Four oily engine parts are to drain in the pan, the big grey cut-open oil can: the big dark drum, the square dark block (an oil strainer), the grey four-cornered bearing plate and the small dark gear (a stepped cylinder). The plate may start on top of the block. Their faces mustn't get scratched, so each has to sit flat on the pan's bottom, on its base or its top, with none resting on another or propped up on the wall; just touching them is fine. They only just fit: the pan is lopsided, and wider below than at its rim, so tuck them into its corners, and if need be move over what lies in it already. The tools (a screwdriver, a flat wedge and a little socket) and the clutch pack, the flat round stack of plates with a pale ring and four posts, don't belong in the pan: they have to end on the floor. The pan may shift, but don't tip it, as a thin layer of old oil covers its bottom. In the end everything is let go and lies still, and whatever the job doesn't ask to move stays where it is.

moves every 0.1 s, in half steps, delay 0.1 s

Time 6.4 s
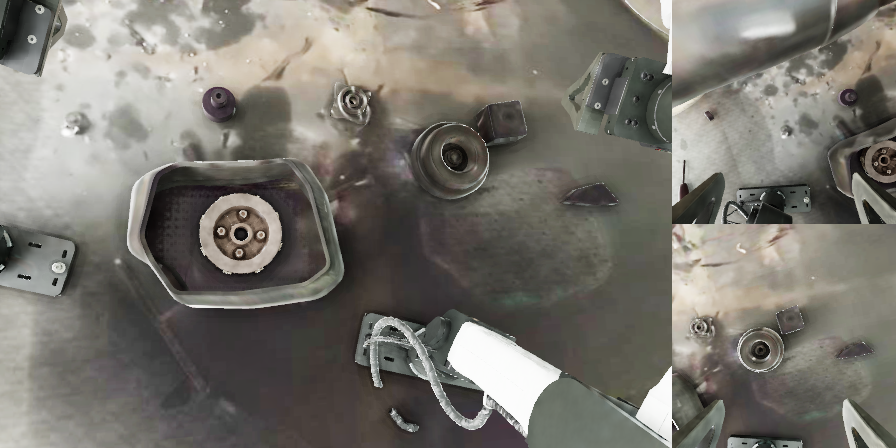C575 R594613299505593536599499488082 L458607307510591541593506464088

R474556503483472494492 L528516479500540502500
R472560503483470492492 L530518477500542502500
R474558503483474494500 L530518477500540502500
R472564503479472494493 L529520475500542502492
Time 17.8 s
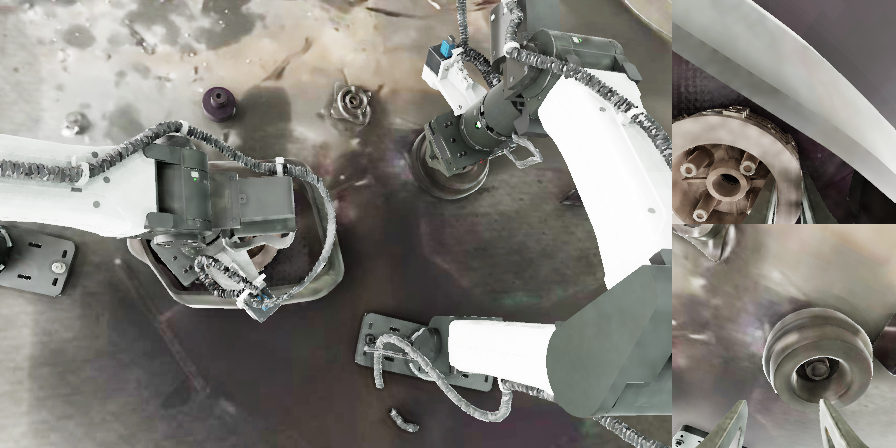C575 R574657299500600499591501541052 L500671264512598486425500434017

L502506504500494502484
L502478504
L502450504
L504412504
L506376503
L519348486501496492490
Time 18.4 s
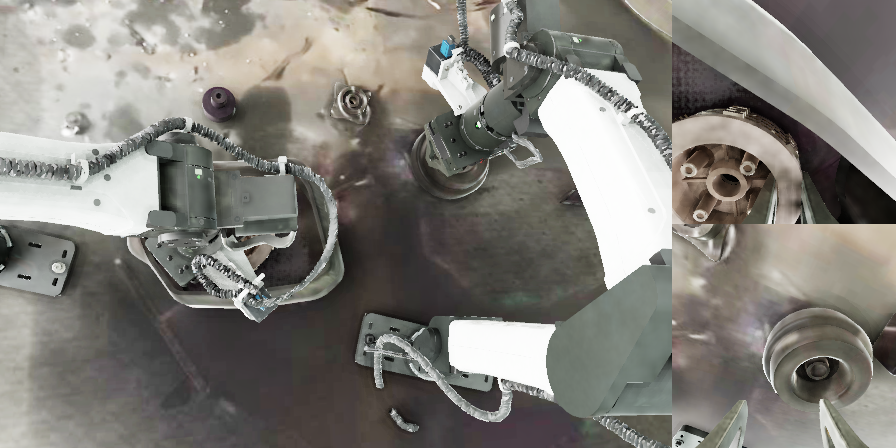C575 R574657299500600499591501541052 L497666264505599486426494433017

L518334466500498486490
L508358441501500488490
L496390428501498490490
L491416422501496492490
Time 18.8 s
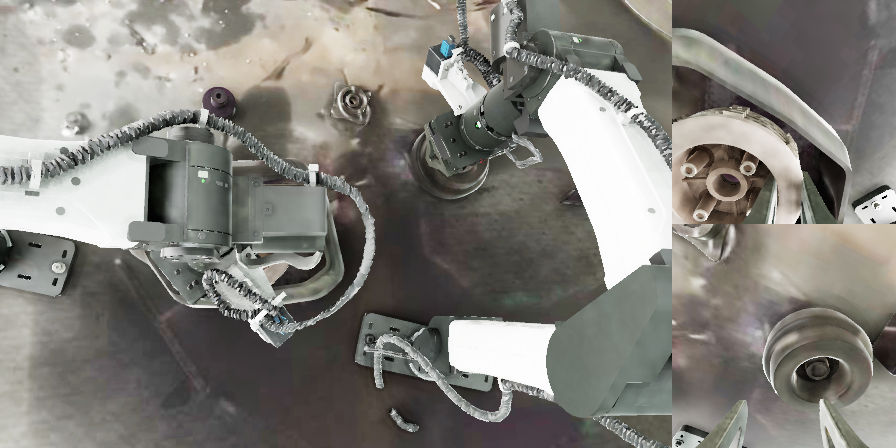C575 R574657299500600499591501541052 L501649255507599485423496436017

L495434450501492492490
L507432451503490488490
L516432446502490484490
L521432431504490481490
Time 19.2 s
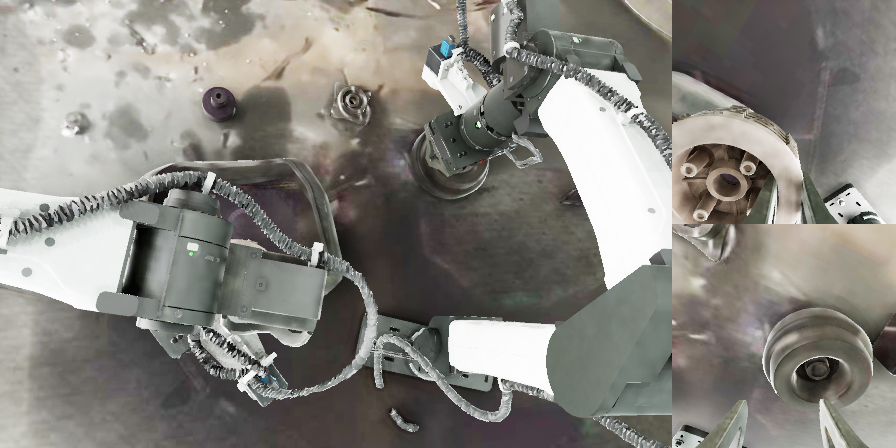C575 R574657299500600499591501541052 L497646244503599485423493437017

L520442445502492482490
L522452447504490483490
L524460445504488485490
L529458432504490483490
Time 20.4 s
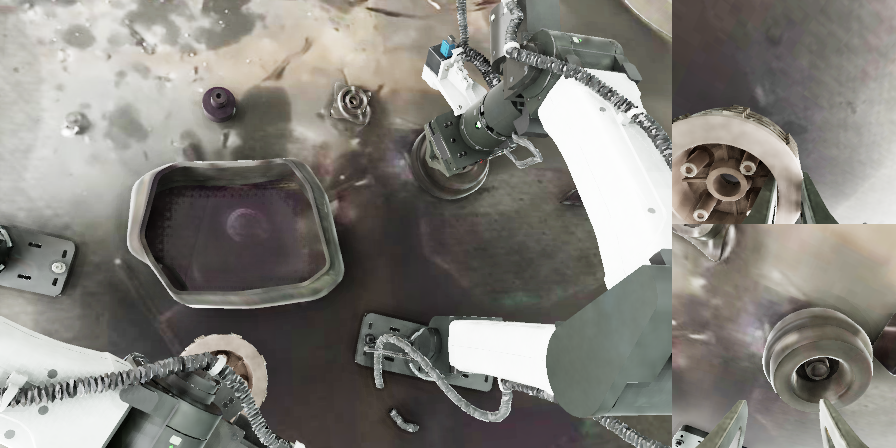C575 R574657299500600499591501541052 L493656221499599488422492438017

L546506493497494474490
L547500493497494474490
L544504493497494476490
L540504496500494480490
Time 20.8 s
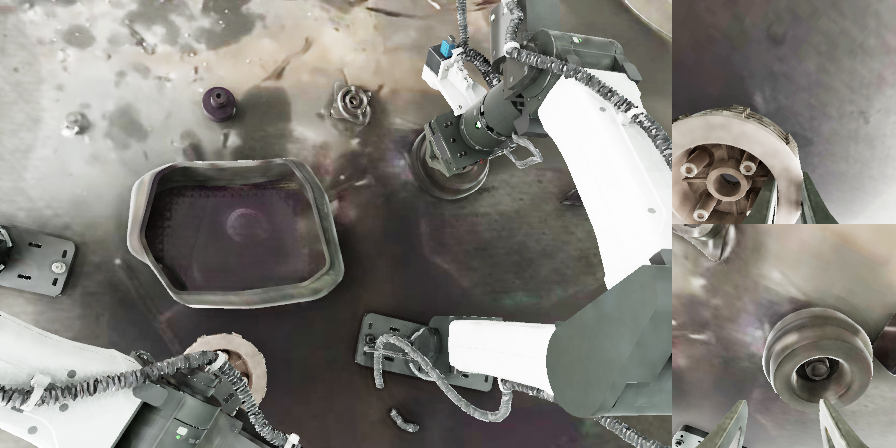C575 R574657299500600499591501541052 L494660220501599486422492437017

L540500498500494480490
L540490498500494478490
L540488498500496478490
L538490498500496480490
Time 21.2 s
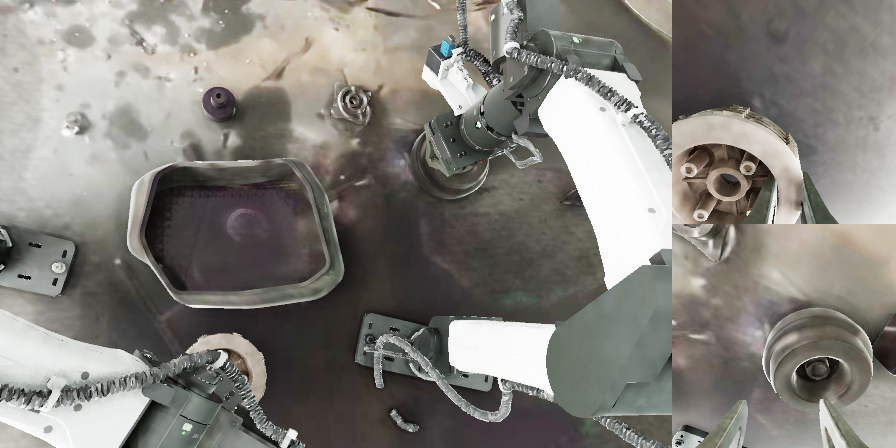C575 R574657299500600499591501541052 L494663220501599486422492437017

L538494498500496480490
L536496498500496480490
L536490498500494480490
L536482498500496480490
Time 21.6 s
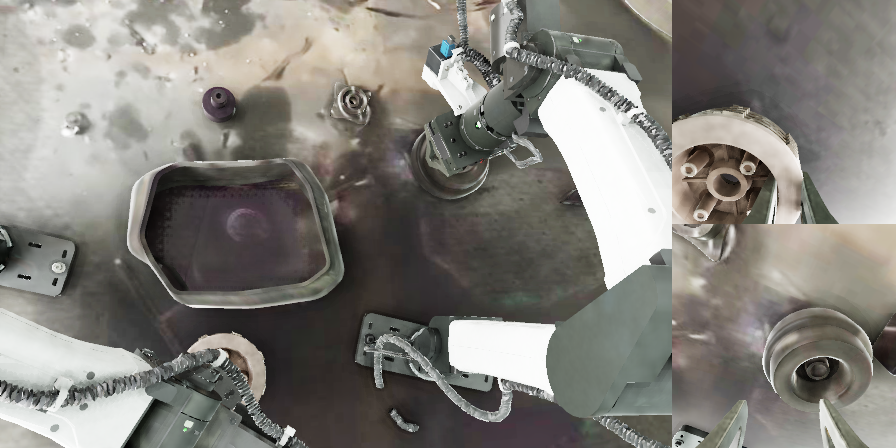C575 R574657299500600499591501541052 L494665220501599486422492437017

L538478498500496480490
L538478498500496480490
L536478498500496480490
L536478498500496480490
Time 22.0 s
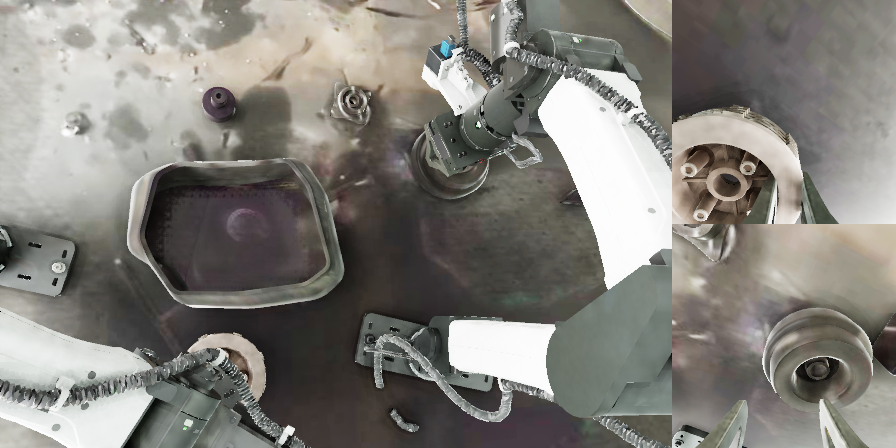C575 R574657299500600499591501541052 L495665220502599486422492437017

L536478498500496480490
L534478500500496482490
L534478500500496482490
L534478500500496482490
L534478500500496482490
L534478500502496482490
L532478500500496482490
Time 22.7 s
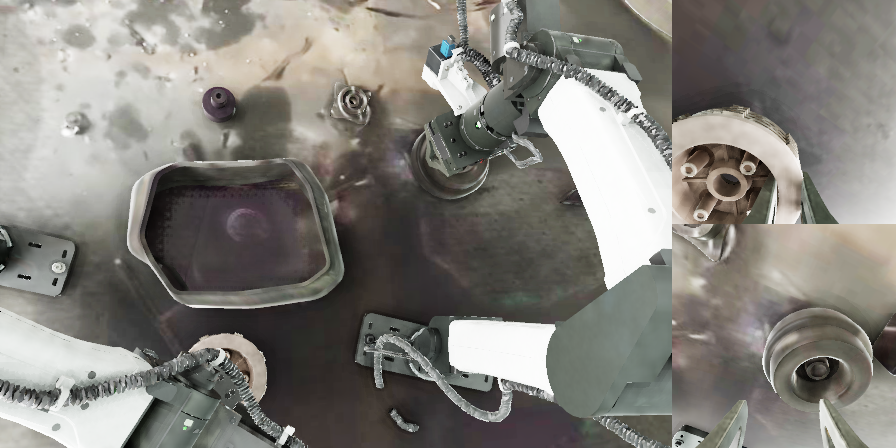C575 R574657299500600499591501541052 L495665220503599486422493437017

L532478500500496482490
L530478499500496484490
L530478499500496484490
L528478501500496484490
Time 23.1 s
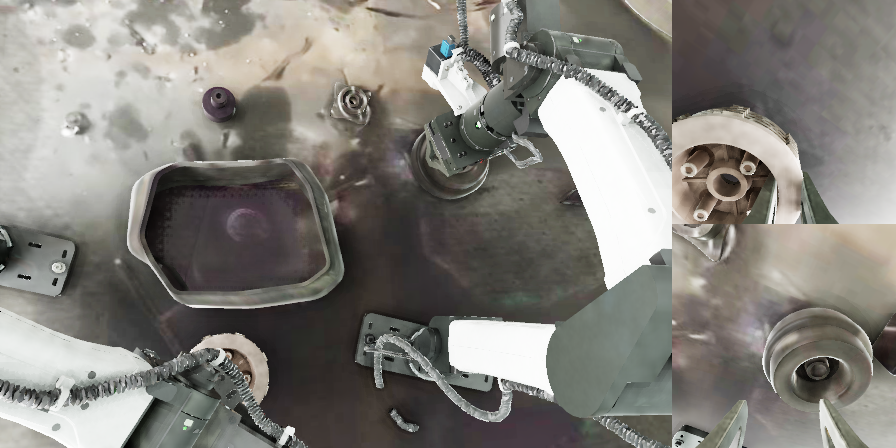C575 R574657299500600499591500541052 L495665220503599486422494437017

L528478501500496484490
L528478501500496484490
L528478499500496484490
L528478499500496484490
L526478499500496486490
L524478497498496486490
L524478497499496488490
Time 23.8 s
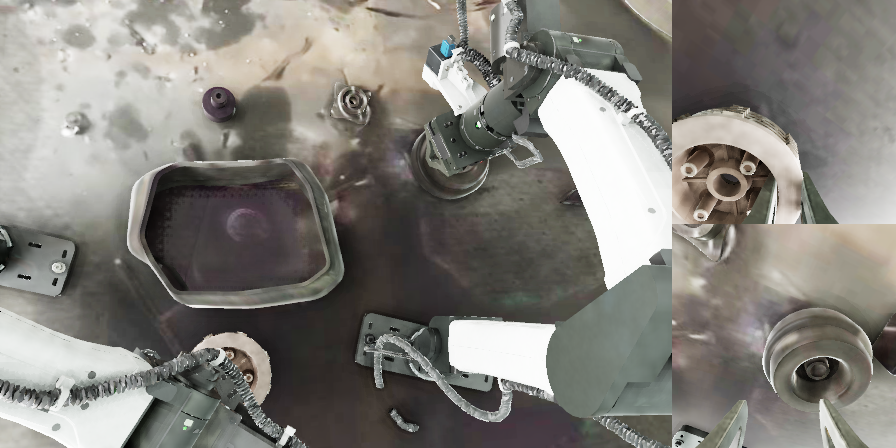C575 R574657299500600499591500541052 L496665220505599487423495437017

L522478498499496488490
L522478498499498488490
L522478498499498488490
L522478498499498488490
L522478498499498488490
L522478498499498488490
L522478496499498488490
L520478496497498488490
L517480494497498490490
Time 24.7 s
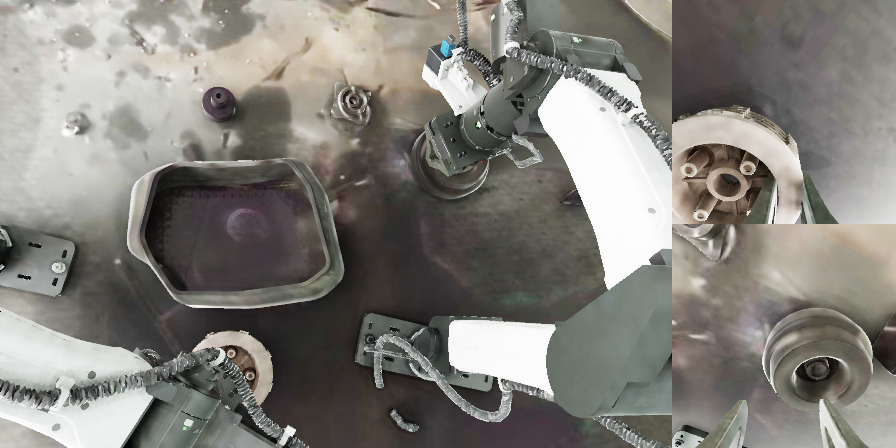C575 R574657299500600499591500541052 L497665221506599488423497436017

L515480494495498490490
L515480494495498492490
L513480494495498492490
L513480493497498492490
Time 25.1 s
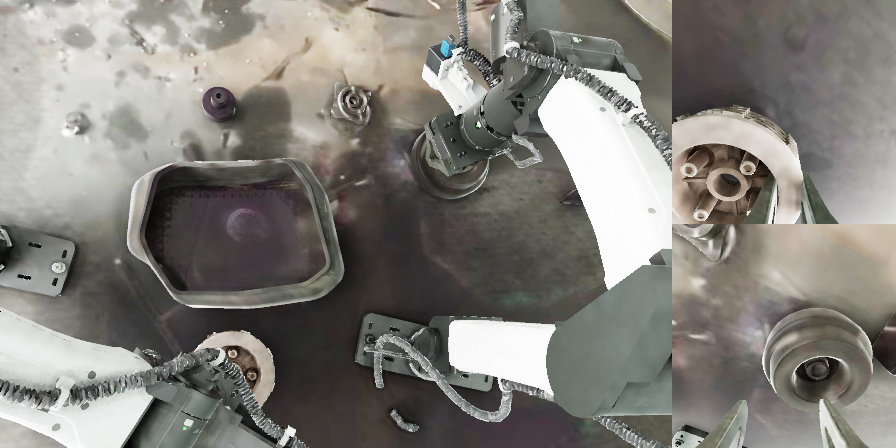C575 R574657299500600499591500541052 L497665221507599488423498436017

L511480493497500492490
L513480493495498492490
L513480494495498492490
L513480494495498492490
R501516494 L517494492495502492490
R501530490 L519504490495504492490
R503538488 L521512490495506492490
R503542490 L513518493497506494490
R502540496 L506526497500506498490
R502536500 L500532500500506502490
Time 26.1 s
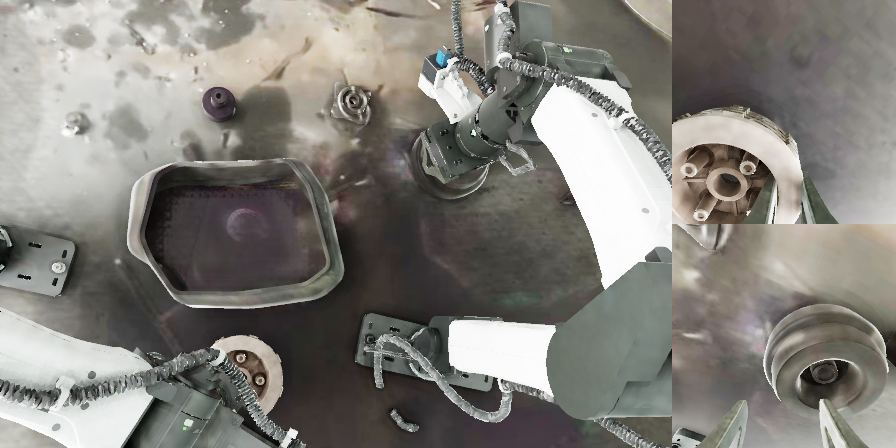C575 R574661298500600499591501541052 L500665219511598485423499436017

R502536500 L494536503502506504490
R502536500 L492536505502506504490
R502536500 L492534505502506502490
R502538498 L492532505
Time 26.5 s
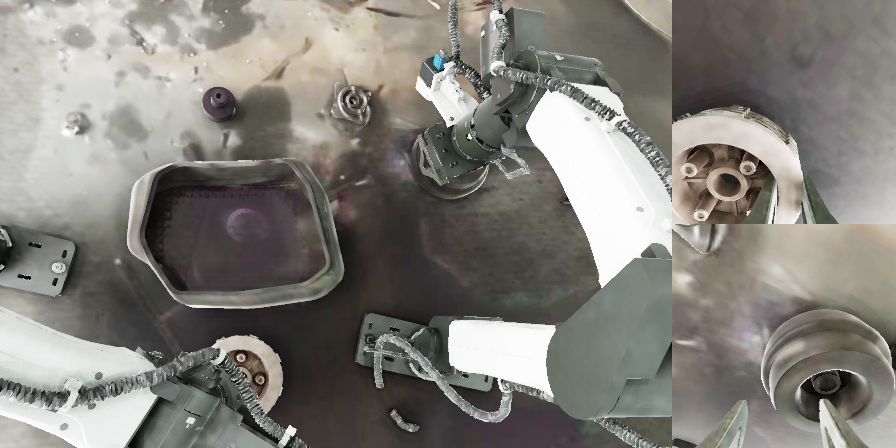C575 R574663298500600501591500541052 L499668220510598486423499437017

R502534496 L494528503
R503532494 L496522502
R503528494 L498518502
R503528492 L496518502
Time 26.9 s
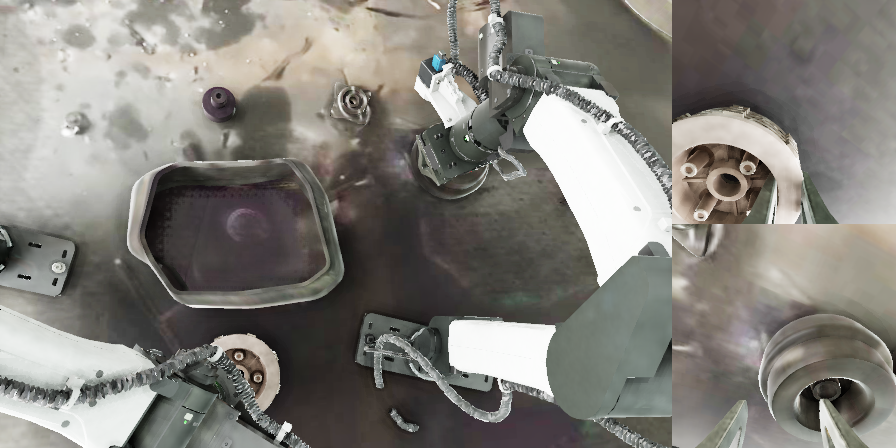C575 R574664299500600502591499541052 L499669220511598486423499437017

R503526492 L496518502
R501526492 L494520503502506502490
R503526490494500499500 L494518503502506502490
R503526492 L494518503502506502490
R503526490494500499500 L494518505502504504490
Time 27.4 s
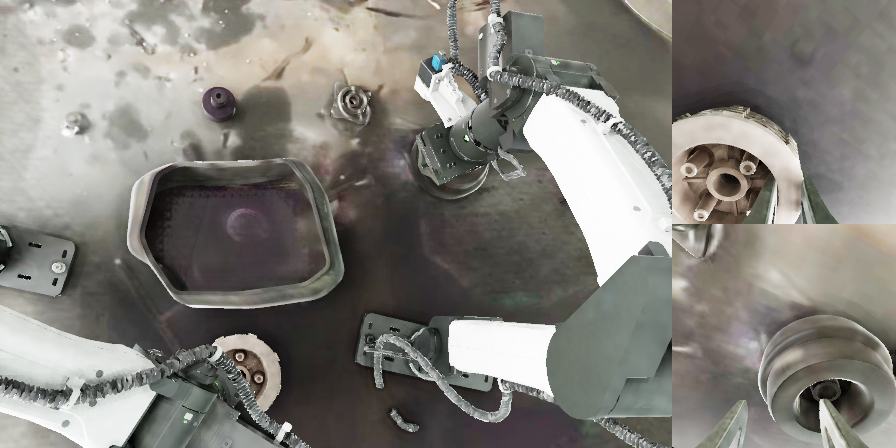C575 R574664299500600502591499541052 L499669220511598486423499437017

R503526492 L494518505502504504490
R503526492 L494518503502506504490
R503526490494500499500 L494518503502506504490
R503526492 L494518503502506504490
R503534488494502499500 L494524503502506502490
R502542486 L494530503502506502490
R504546485494500499500 L494530503
R505544487 L496528502
R503536492 L498520500
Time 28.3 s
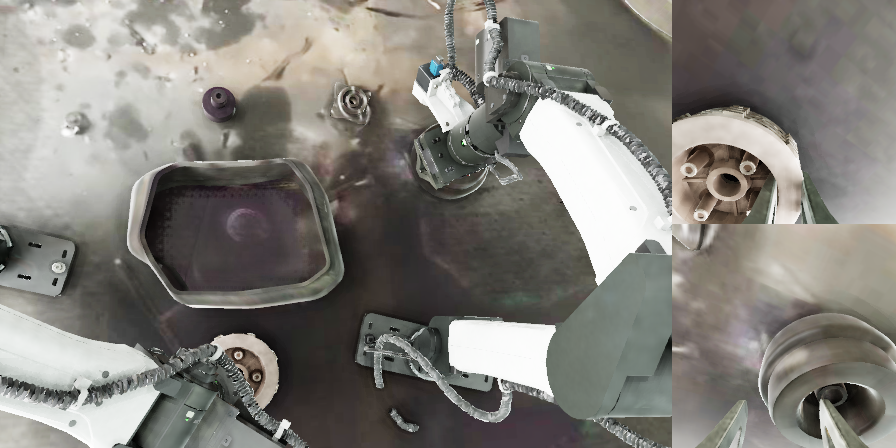C575 R574666298500600501591500541052 L499672220511598486422499437017

R503532492 L500516500
R503530492494500499460 L496516502500502502514
R503530490494500499460 L494514503500502504514
R505530489494500499468 L494514503500502504512
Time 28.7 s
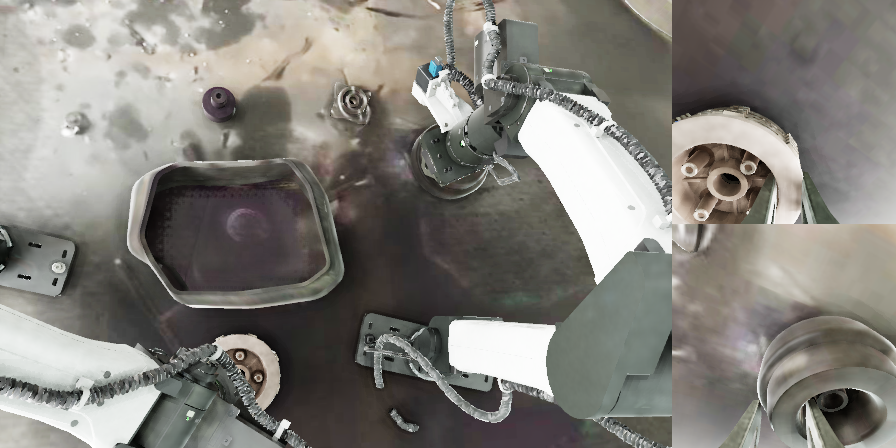C575 R574667298500600502591499541024 L500672219513598485422500437029

R503530490494502501478 L489516505503502506500
R503530490494502501478 L487516507503502506500
R503530488494502499478 L487518507503502508500
R503530488494502499490 L487516507503502506500
R503530488494502499490 L487516507503502506500
R503530488494502501490 L487516507503502506500
R503530488494502499490 L487516507503502506500
R502500486492500499490 L487516507503502506500
R504472485492502499490 L487516507503502506500
R503434490494502501490 L487486507503502506500
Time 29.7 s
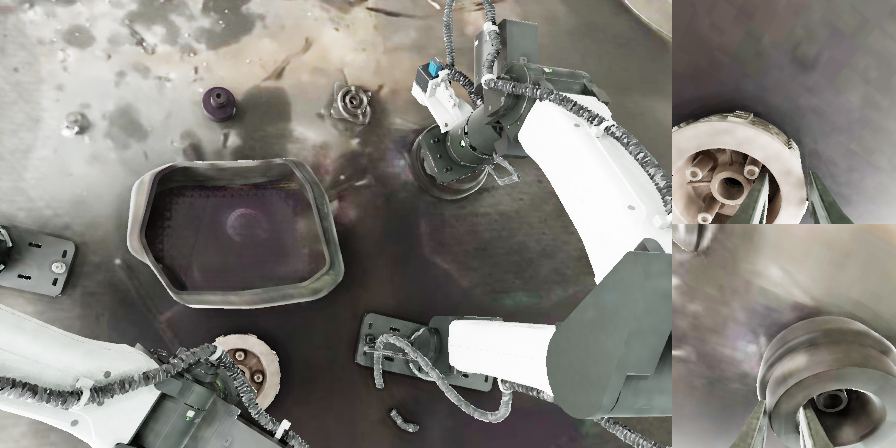C575 R574666297500600500591500541024 L500672219513598485422501438029

R503396490494502501490 L489456507503502508500
R504368500 L489416505503500506500
R504354502 L494378505
R484352482 L492356505
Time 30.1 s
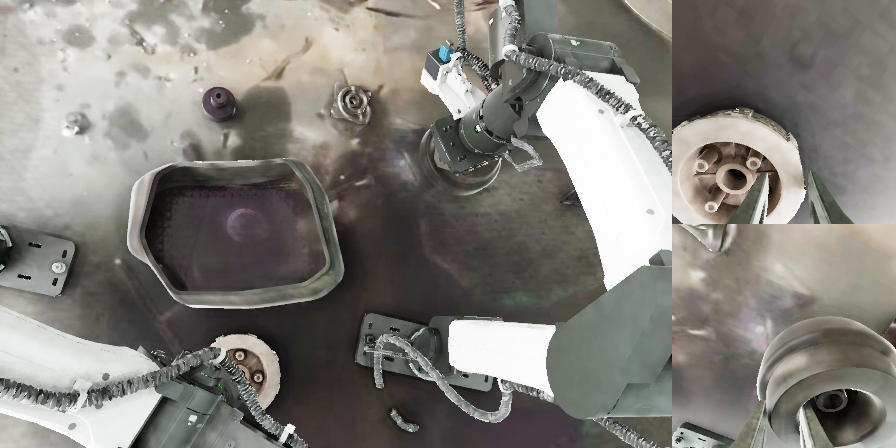C575 R574653300500600499591500541024 L501665218513598485421501439029

R466354464 L483354510
R442390446 L466386516505490511500
R425422438 L452414519507480513500
R422448434496506498490 L442432520506470515500
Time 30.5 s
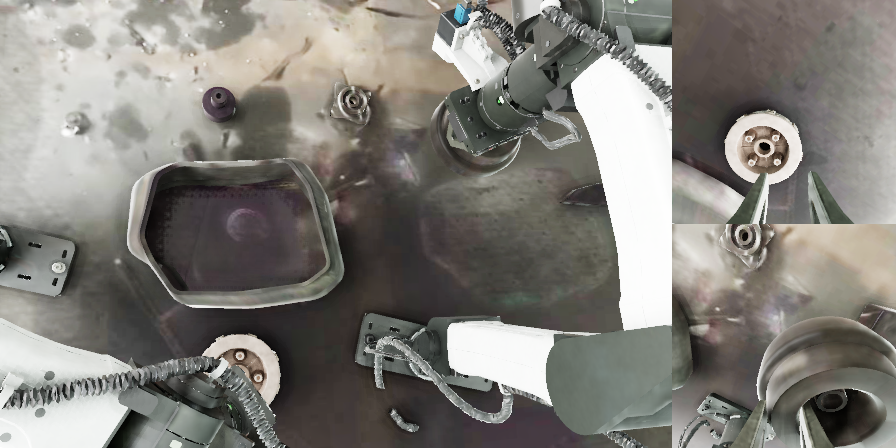C575 R566637297500600500590500544024 L503646217516597483422502437029

R446460450498510498490 L452448517506472513500
R447464460502512500490 L453470511503472508500
R442464464506512501490 L451494507503470506500
R429464462508512501490 L443512508503468506500
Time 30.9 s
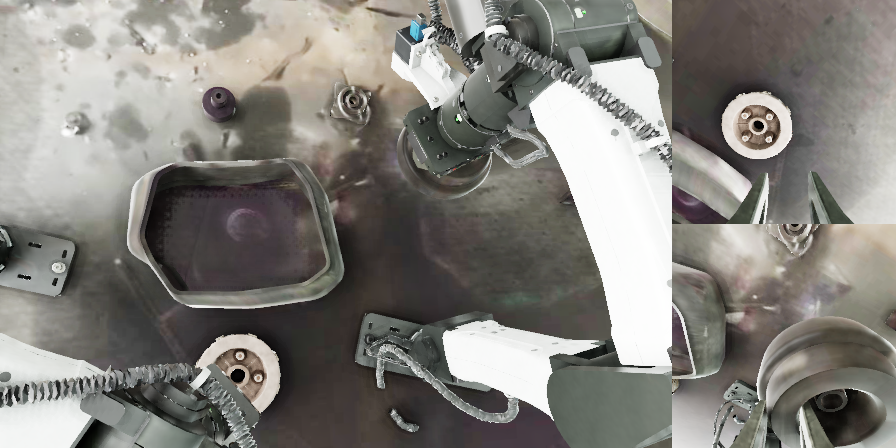C575 R553635289501600496589501545024 L497643218514598487430501428029

R446466468508510501490 L451514509503474506500
R448466467506512501490 L467512508500478504500
R444466466506514501490 L480508502498482500500
R431464461506512501490 L480510500498486498500
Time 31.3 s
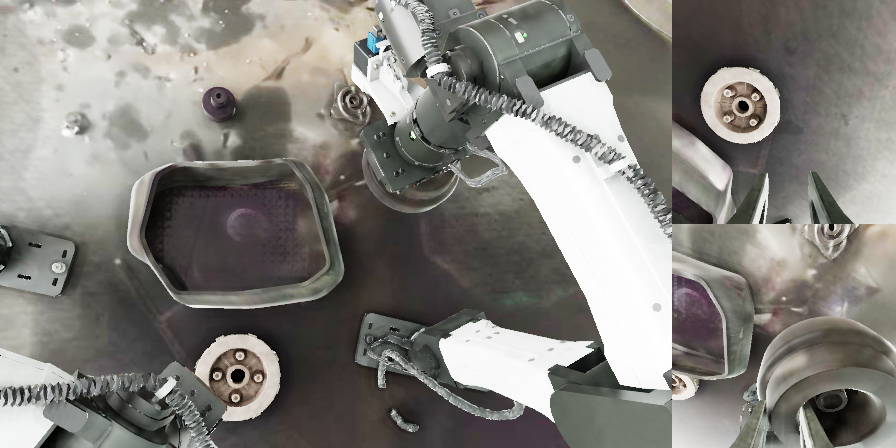C575 R544634285501600496590500544024 L492646219512599490436500423029

R444468468506510501490 L484504500498488498500
R449470471504514502490 L490496499498490496500
R444474470502514500490 L496490498498492496500
R432474465502512500490 L494490501498494496500
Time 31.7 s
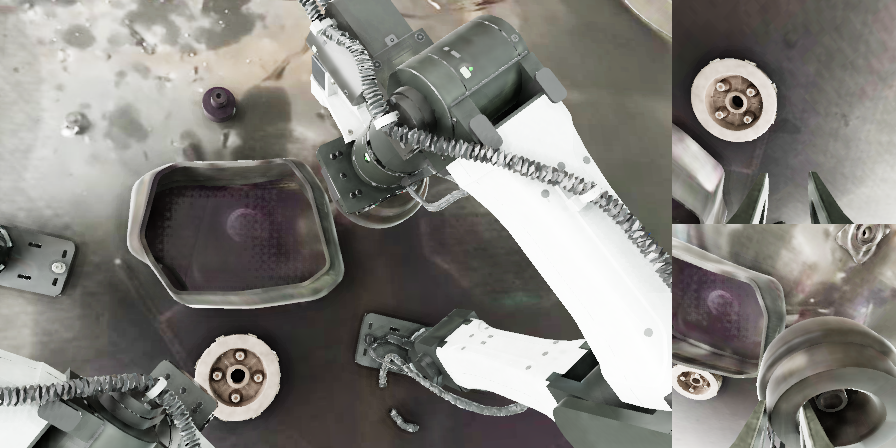C575 R532631279500600499589500545024 L491648219512599490438500422029

R443480472500510498490 L492490501498494498500
R445482474500512498490 L492490503498494498500
R443482472500514498490 L492490501498494498500
R432480467502512498490 L492490501498494500500
